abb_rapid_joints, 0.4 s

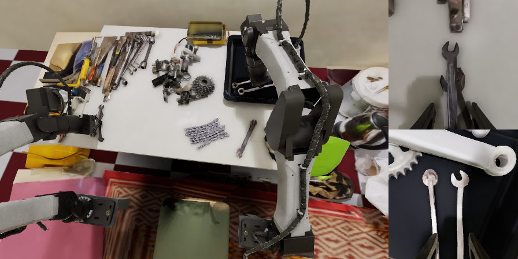R joints 13 145 132 -73 20 83, 505 -244 46, 14 -32 -94, -94 -33 -3, 38. L joints 14 84 36 -18 6 13, 292 354 21, 41 -1 -91, 0 -100 1, 45. Camera 102 -84 618, 32 9 -94, 12 -99 -6
T_ROB_R: MoveAbsJ [12.8,145.3,132.0,-72.8,19.9,83.2], vmax, fine, tool0;
T_ROB_R: g_MoveTo 38.0;
T_ROB_L: MoveAbsJ [14.0,84.1,35.6,-17.9,6.5,12.9], vmax, fine, tool0;
T_ROB_L: g_MoveTo 45.0;

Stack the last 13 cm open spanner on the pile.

T_ROB_R: MoveAbsJ [11.0,129.6,121.9,-76.1,20.1,71.2], vmax, fine, tool0;
T_ROB_R: g_MoveTo 39.2;
T_ROB_L: MoveAbsJ [13.8,86.2,35.2,-15.0,5.9,11.9], vmax, fine, tool0;
T_ROB_L: g_MoveTo 45.4;
